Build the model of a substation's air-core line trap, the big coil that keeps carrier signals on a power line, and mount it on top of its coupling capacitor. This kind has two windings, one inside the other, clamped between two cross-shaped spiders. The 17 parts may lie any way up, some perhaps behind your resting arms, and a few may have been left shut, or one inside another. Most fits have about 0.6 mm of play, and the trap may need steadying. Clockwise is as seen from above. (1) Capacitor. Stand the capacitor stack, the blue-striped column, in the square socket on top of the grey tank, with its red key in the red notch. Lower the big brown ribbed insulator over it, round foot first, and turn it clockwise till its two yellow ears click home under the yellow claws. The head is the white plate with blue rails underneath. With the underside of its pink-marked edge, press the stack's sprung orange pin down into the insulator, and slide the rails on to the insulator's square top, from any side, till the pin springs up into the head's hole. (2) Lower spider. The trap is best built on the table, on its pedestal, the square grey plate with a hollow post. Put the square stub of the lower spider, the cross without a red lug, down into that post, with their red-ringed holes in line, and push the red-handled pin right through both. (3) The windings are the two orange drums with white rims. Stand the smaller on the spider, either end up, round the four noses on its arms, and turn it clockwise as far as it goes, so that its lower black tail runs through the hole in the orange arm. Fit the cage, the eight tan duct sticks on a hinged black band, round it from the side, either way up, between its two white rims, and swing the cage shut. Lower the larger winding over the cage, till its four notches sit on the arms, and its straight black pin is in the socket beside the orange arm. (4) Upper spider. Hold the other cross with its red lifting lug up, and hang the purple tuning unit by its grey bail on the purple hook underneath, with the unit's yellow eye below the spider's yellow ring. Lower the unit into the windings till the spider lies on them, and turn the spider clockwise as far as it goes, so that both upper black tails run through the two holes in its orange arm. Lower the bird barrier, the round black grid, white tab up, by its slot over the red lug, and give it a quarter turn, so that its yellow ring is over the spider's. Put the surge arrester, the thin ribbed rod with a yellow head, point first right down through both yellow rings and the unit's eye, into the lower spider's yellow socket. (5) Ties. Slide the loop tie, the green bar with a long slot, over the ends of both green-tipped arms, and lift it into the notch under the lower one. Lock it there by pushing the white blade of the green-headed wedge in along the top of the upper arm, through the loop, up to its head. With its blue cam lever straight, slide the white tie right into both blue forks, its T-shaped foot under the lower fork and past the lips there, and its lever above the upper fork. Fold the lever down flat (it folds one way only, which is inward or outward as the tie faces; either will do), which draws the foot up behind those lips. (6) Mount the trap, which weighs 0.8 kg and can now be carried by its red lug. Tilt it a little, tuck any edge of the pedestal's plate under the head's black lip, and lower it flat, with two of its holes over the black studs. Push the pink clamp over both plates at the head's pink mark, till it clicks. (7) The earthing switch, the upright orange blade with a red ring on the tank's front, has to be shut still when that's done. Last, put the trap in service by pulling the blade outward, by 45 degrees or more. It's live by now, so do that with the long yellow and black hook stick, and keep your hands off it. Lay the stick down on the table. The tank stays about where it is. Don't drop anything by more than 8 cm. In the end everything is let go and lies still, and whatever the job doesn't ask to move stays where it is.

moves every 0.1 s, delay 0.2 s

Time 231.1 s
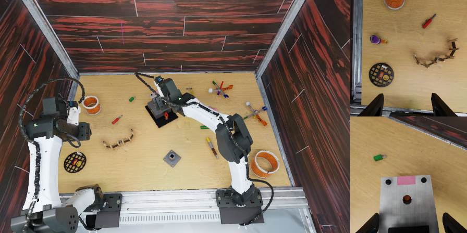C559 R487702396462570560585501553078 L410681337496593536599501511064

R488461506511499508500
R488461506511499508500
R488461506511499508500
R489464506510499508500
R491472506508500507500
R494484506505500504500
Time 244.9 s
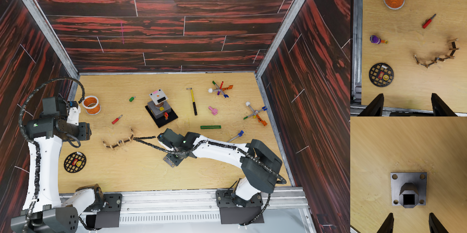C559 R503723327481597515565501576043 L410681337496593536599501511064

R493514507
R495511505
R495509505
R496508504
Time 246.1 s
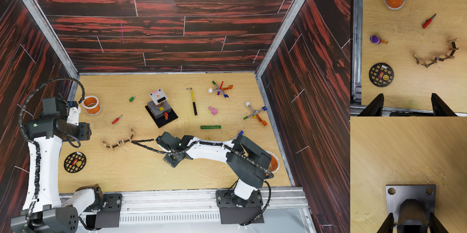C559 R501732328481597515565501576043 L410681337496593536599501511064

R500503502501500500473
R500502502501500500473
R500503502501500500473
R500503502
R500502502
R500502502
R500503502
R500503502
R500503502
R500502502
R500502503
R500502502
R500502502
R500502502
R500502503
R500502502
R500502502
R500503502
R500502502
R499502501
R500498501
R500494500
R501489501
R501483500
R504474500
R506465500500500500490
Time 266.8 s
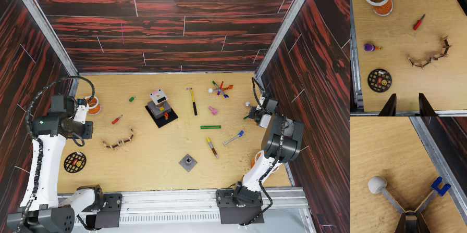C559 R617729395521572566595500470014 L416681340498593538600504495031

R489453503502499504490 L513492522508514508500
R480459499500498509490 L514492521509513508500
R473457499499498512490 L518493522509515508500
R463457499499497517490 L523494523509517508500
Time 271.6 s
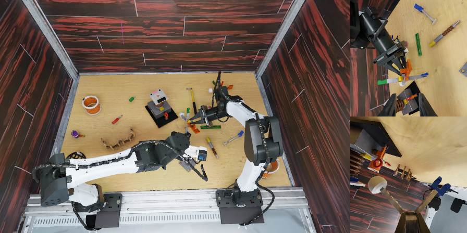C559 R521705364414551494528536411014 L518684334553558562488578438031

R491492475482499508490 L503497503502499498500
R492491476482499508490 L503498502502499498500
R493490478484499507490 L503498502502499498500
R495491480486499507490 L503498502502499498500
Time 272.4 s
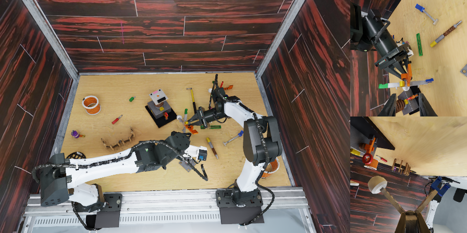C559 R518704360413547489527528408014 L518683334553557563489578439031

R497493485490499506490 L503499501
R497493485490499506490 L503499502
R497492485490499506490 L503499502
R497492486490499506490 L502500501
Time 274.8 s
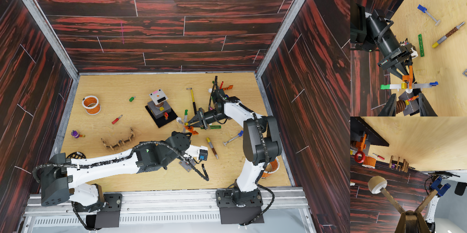C559 R517704358411544485526522406014 L519683335554555564491579440031

R498495495498500503490
R498495495497500503490
R499495494497499503490
R499495494497499503490
R499495495497499503490
R498495496498499503490
R498495495498499503490
R499495496498499503490
R499495496498499503490
R498495496498499503490
R498495496498499503490
R499495496498499503490
R498495496498499503490
R498495496498499503490
R499495496498499503490
R499495496498499503490
R498495496498499503490
R498495496498499503490
R499495496498500503490
R498495496498499503490
R498495496498499503490
R499495495498499503490
R499495496498500503490
R498495496498499503490
R498495495498499503490
R499495495498500503490
R499495495498499503490
R499495495498499503490
R499495495497499503490
R499495496498500503490
R498495496498499503490
R498495496498499503490
R499495495498499503490
R499495496498500503490
R498495496498499503490
R499495496498499503490
R499495495498499503490 L501503503
R499495496498500503490 L502506505501500499500
R498495496498499503490 L503507506
R499495496498499503490 L504505506
R499495495498499503490 L506500508502500496500
R499495496498500503490 L507498509502500494500
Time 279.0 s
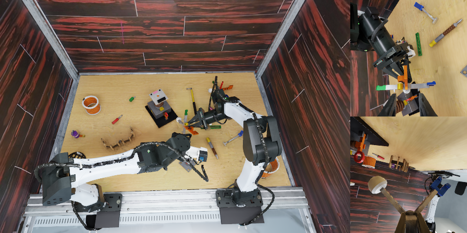C559 R517704358411544485526522406014 L519686335552557564488579440031

R498495496498499503490 L507499510502500494500
R498495495498499503490 L506498508502500495500
R499495495498500503490 L505496506501500496500
R499495496498500503490 L504493504501500496500
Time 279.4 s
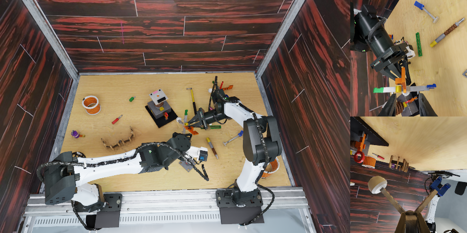C559 R517704358411544485526522406014 L519689336553555564489580440031

R499495495498499503490 L504493504501500496500
R499495495497499503490 L504493504501500496500
R499495495497499502490 L503493504501500496500
R499495496498500503490 L503494504501500496500
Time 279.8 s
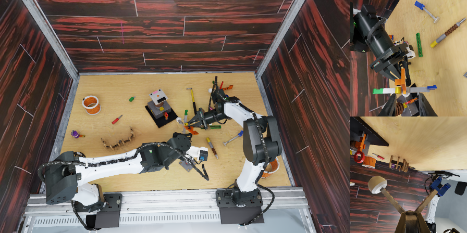C559 R517704358411544485526522406014 L520689336553555565490580441031

R498495496498499503490 L503494504501500496500
R498495496498499503490 L503494504501500497500
R499495495498500503490 L502494504501500497500
R499495496498500503490 L502494504500500497500
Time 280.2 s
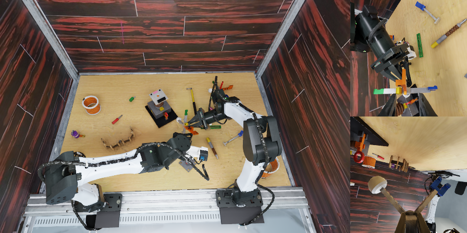C559 R517704358411544485526521406014 L520689336554554565490580441031

R499495496498499503490 L502494503500500497500
R499495495498499503490 L502494504500500497500
R499495495498500503490 L502494504500500497500
R498495496498499503490 L502494504500500497500
R499495495498499503490 L502494503500500497500
R499495495498499503490 L503494503500500497500
R499495496498500503490 L503494503501500497500
R498495496498499503490 L503494503501500497500
R498495496498499503490 L503494503501500497500
R499495495498499503490 L502495503
R499495496498499503490 L502495503
R498495496498499503490 L502496502
R498495496498499503490 L502496501
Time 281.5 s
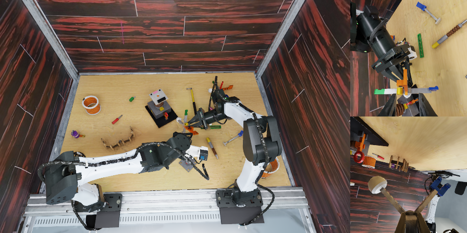C559 R517704358411544485526521406014 L520688337554554565491580441031

R498495496498499503490 L502497501
R499495496498500503490 L503498503
R498495496498500503490 L505500505
R499496496 L506500506
R499496496 L507500507
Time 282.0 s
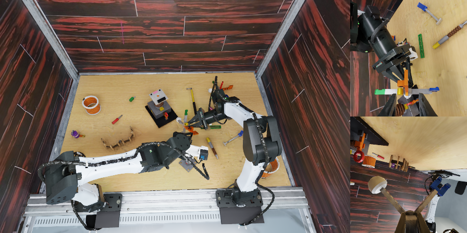C559 R517703357411543485526521406014 L520688337554553565491581441031

R499496496 L508498507
R499497496 L508495507501500497500
R499497496 L509494507501500496500
R499497495 L510493508501500496500
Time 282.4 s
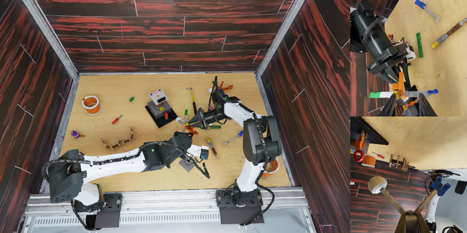C559 R517703357411543485526521406014 L521691339553555565490580441031

R499497495 L510491507501500496500
R499497496 L510491508501501496500
R499497496 L511491508501501496500
R499497496 L510491507501501496500
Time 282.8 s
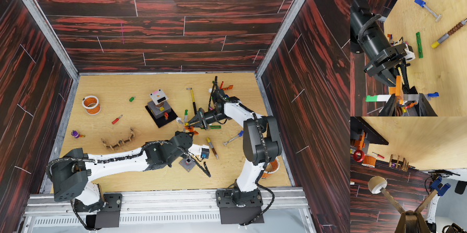C559 R517703357411543485526522406014 L522693340553555565490580441031

R499497495 L511491507501501496500
R499497495 L511490507501501496500
R500497496 L511491507501500496500
R500497496 L511491507501500496500
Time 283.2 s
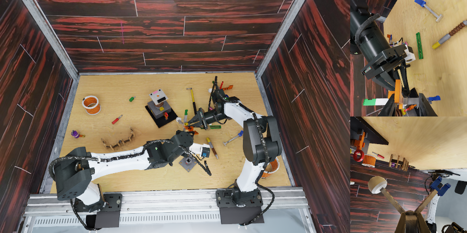C559 R517703357411543485526521406014 L523694342553555565490580441031

R500497496 L509489505501500496500
R500497497 L508489505501500496500
R500497497 L507488504501501496500
R500497497 L507488504501501496500
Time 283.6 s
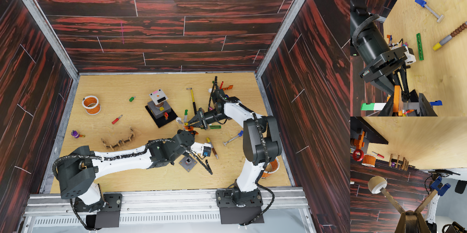C559 R517703357411542485526521406014 L524695343553555565490580441031

R500497497 L506488504501500497500
R500497497 L506488503501500497500
R500498497 L506488503501500497500
R500498497 L506488503501500497500
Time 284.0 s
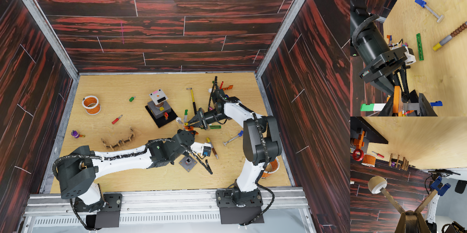C559 R517703357411542485526521406014 L524695343553555565490580440031

R500499498 L506489503501500497500
R500498498 L506489503501500497500
R500498499 L506489503501500497500
R500499498 L506488503501500497500
R500498499 L506488503501500497500
R500498499 L504490502501500497500
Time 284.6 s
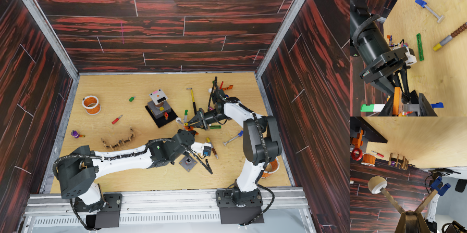C559 R517703357410541484526521406014 L525695343553555565490580441031

R500498499 L503493502
R500498499 L503494502
R500498499 L503494501
R500498499 L503494501
R500498499 L503494502
R500498499 L503494501
R500498499 L503494501
L503494501
L503494502
L503494501
L503494502
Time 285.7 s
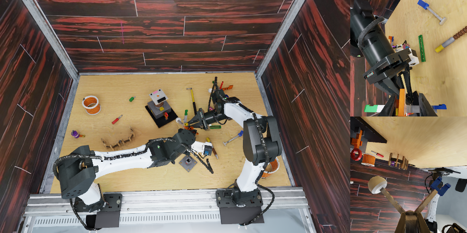C559 R517703357410541484526520406014 L525693343554554565491580441031

L503494501
L503494501
L503494502
L503494501
L502494501
L503494501
L503494502
L503494502
L503494501
L503494501
L503494502
L503494501
L503494501
L503494502
L503494502
L503494501
L503494501
L503494501
L503494502
L502494502
L502494501
L502495501
L502495501
L502495501
L502495501
L502495501
L502495501
L502496501
L501497501
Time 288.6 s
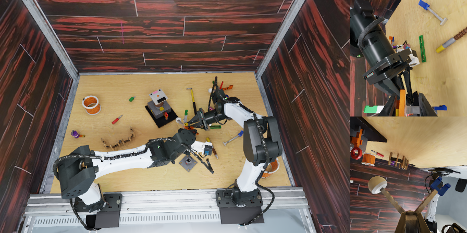C559 R517702357410541484526521406014 L525693343554553565492580441031

L501498501
hold
hold
L500499500500500500468
L500499500500500500468
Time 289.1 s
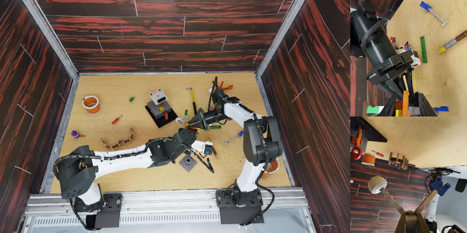C559 R517702357410541484526521406014 L526692343555553565492581441031

L500500500500500500488
L500501499500500500495
L500501499500500500495
L500501499500500500495
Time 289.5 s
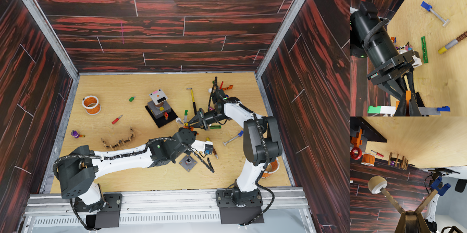C559 R517702357410541484526521406014 L526692344555552565493581442005

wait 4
R502504502503499497490
R504507504506499495490
R504507504506499495514
R504507504505499495513
R503506504505499495511
R503506504505499495500
R503506504505499495500
R503506504505499495500
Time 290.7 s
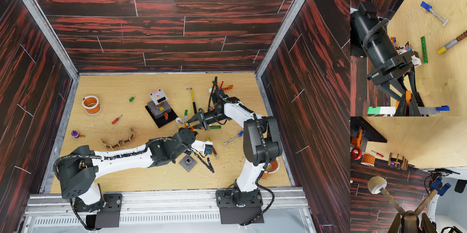C559 R517703357410542484526521406026 L526692344555552565492581442005

R508505505505500495500
R513502506505500496500
R519498505503500496500
R522496505502499497500
R519499503501499497500
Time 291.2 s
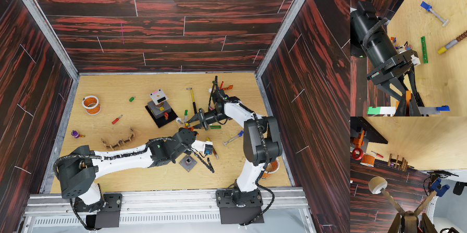C559 R518702357411543485527524407026 L526692344555552565493581442005

R516503499500498497500
R514507497498498497500
R514508498497499497500
R514508500497499497500
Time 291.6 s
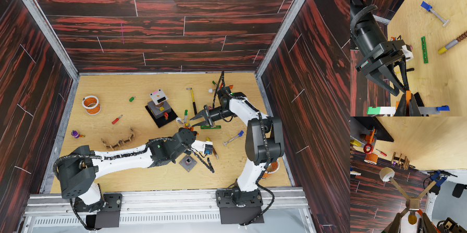C559 R523699359411544487528527408026 L526692344555552565493581442005

R513508500497499496500
R512508500497499496500
R512508499497499497500
R510510499497499497500
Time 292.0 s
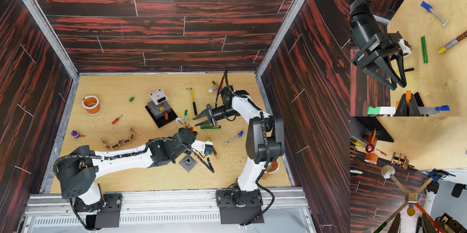C559 R526697359411544486528528408026 L526692344555552565493581442005

R508511499497499497500
R505511499497499497500
R504511499497500497500
R504511500497500497500
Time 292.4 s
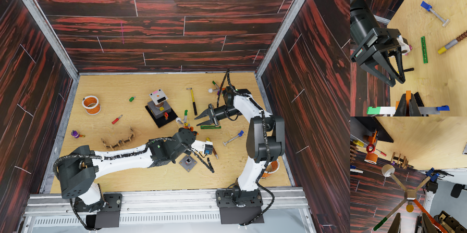C559 R527697359412545486529528408026 L526692344555552565493581442005

R504511500497500497500
R504511500497500497500
R504511500497500497500
R504511500497500497500
R504510500497500498500
R503507500
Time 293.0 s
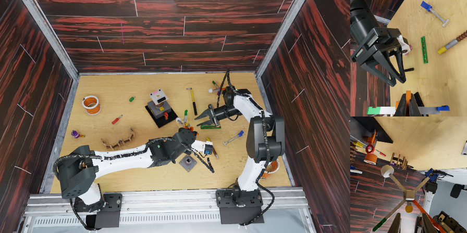C559 R528698359412546486529527408026 L526692344555552565493581442005

R502503500
hold
hold
R505496500504499498500 L502499496500502504495
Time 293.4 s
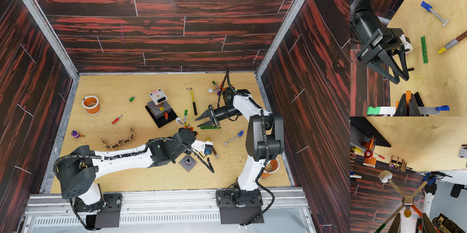C559 R528700359413546485529525408026 L526692344555552565493581442005

R510491500508498496500 L504499491500504508495
R516488498514495492500 L506502486501507514495
R520486495519493490500 L510503481502510518495
R522484492523491488500 L510509479502512522495
R522485490525490486500 L506519478502512526495
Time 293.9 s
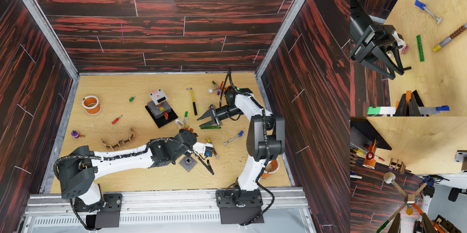C559 R532699359415551486532529410026 L526693341553556563486580441005

R523487490525490485500 L501523477502513528495
R524491490524489484500 L498524477503513529495
R526494490523489484500 L496522477503514528495
R526497489521489483500 L495520478504514528495
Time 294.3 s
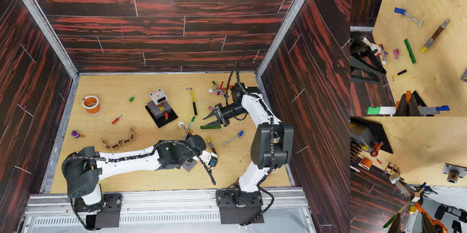C559 R538695358423563493544544422026 L529696334548566558463575445005

R527497489521488482500 L494519478504515528495
R527496489521488482500 L492519478504515528495
R528495489521488481500 L490519478503515528495
R529496489520488481500 L488519478503515529495
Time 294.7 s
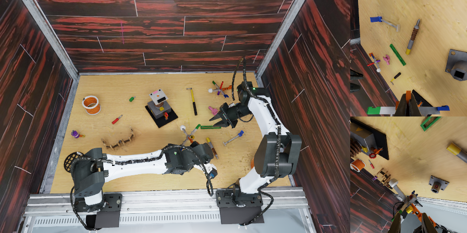C559 R546693356434575501558552437026 L530701327539575553440565453005

R529495490519488480500 L486518478504515529495
R530496490519487479500 L485518478504516529495
R531495490518487478500 L482517479504516529495
R532494490518488477500 L481516480504516529495
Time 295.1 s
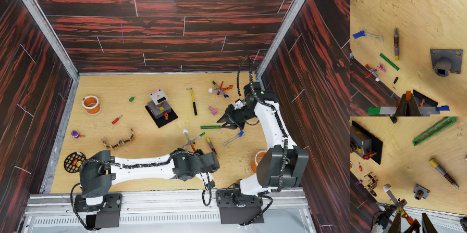C559 R554691353447584509573551454026 L529705319529582550422550463005

R533493491517488477500 L480516481504516530495
R533493491516488476500 L479515481504517530495
R534492491515488476500 L478515483504517530495
R534492490514488475500 L476515484504516529495
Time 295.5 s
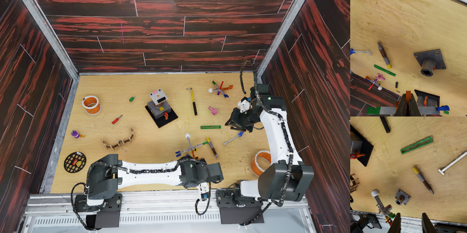C559 R563689350463591519586541471026 L527709313519586548408533477005

R533491490513489475500 L477516488503514526495
R530491491511491477500 L479516491503512523495
R525492494509493481500 L481513494503509519495
R522493496507494484500 L485514497503506515495
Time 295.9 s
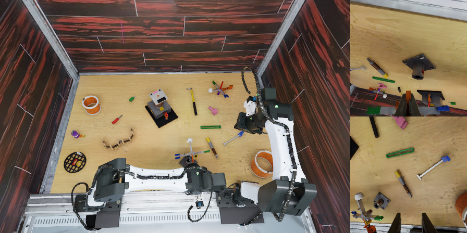C559 R572686346481594528596524485026 L524713307509588547402515491005

R518494497506495486500 L487514499502505512495
R516495497506496488500 L488515501502503511495
R513495498505497490500 L488516501502503510495
R511494499505498491500 L487519501502502511495
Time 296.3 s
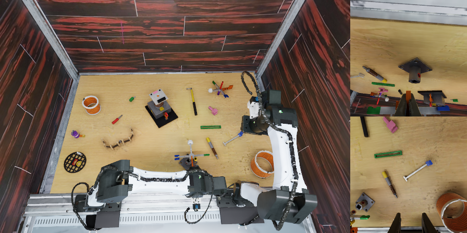C559 R577684344492594532599511493026 L523715306506588548401509495005

R510494500505499492500 L486520501502502511495
R509494500505499493500 L486520501502502510495
R508494501505500494500 L486518501502502510495
R506495502504500496500 L486515501502502510495
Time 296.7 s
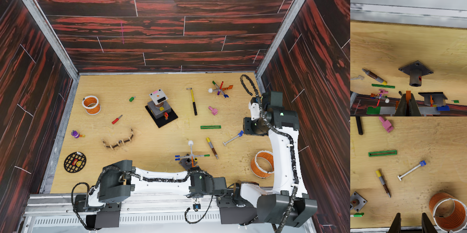C559 R579683343497594533600505496026 L524717306505588548400509495005

R505496503504501497500 L487512501502502509495
R504496503504501497500 L486511501502502510495
R504496503504501497500 L486510501501502510495
R504496503504501498500 L486509501501502510495
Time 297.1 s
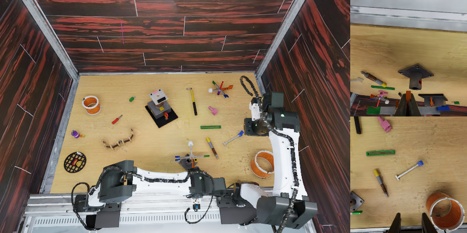C559 R580682342499594534600503497026 L524719306506588548401509495005

R503496504504501498500 L486509501501502510495
R503496504504501498500 L486509501501502510495
R503496504504501498500 L486509501501502510495
R503496504504501498500 L486508501501502509495
R503496504504501498500 L489506500501502507495
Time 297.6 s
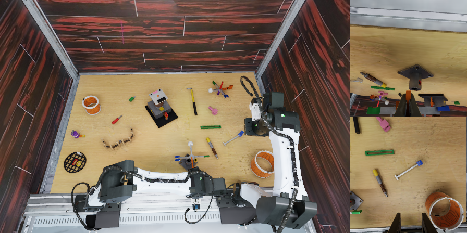C559 R581683342499594534600502497026 L523720306505588548400508496005

R503496504504501498500 L492502500501501505495
R502496504504501498500 L494502500501501504495
R502497505504501499500 L494502500501500503495
R501498505503501499500 L495501500
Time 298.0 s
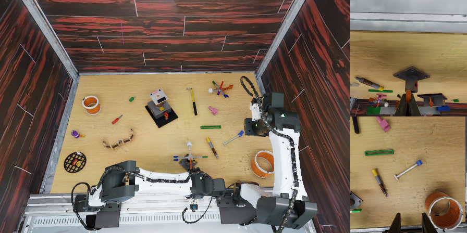C559 R581682342500594534600501497026 L522721306501588548400503497005

R501500504 L495501500
R501500504 L496501500
R500500504 L495501500
R500500504 L495501500
R500500504 L496501500
R500500504 L495501500
R500500504 L495501500
R500500504 L496501500
R500500503 L495501500
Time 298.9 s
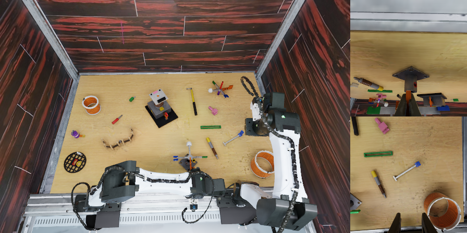C559 R581682342501593536600500496026 L521721306501588548400502497005

R500499502 L495501500
L495501500
L495501500
L496501500
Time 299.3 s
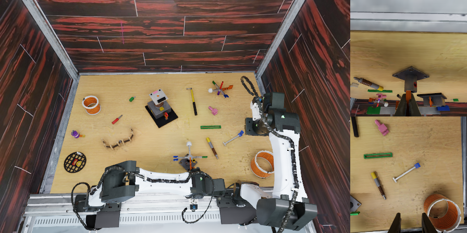C559 R581682343501593537600500496026 L521721306501588548400502497005

L496501500
L497501499
L497501499
L497502499
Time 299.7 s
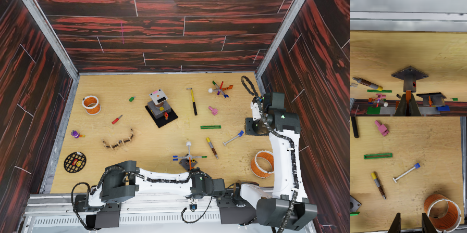C559 R581682343501593537600500496026 L521721306500587549400502497005

L497502499500501502495
L497502498
L498502498
L498502498
L498502498
L499502499
L499502499
L499502499
L499501499
L499501499
L499501499
L499501499
L499501499
L499501499
L499501499
hold
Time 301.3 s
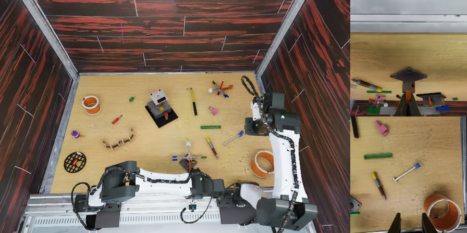C559 R581682343501593537600500495026 L520722306499587549400500498005

hold
L499502500
L500503500
L500504500
L501504500
L502504500
L503503500
L503503500
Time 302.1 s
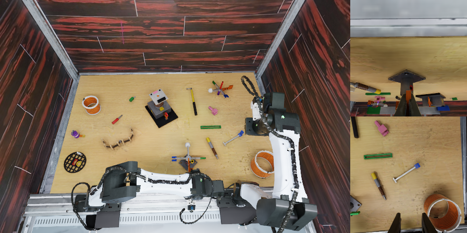C559 R581682343501593537600500495026 L519723306498587549400498498005

L502503500
L502502500
L501502500
hold
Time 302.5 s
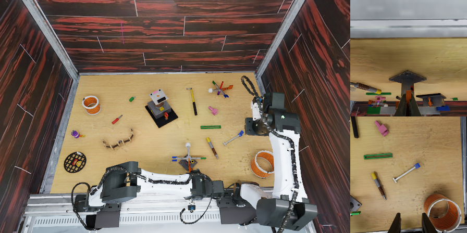C559 R581682343501593537600500495026 L520723306498587549400499498005

hold
hold
L500504495497502500495
L499508490494505500495
L503506495496500499495
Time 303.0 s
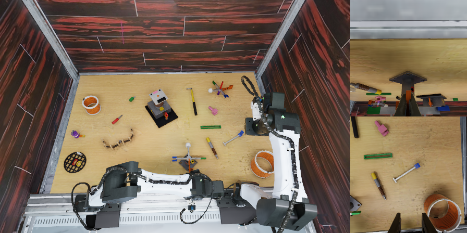C559 R581682343501593537600500495026 L520724306499587549400499499005

L508501500497494498495
L508497496497498497495
L506497492496503496495
L503496491496505496495
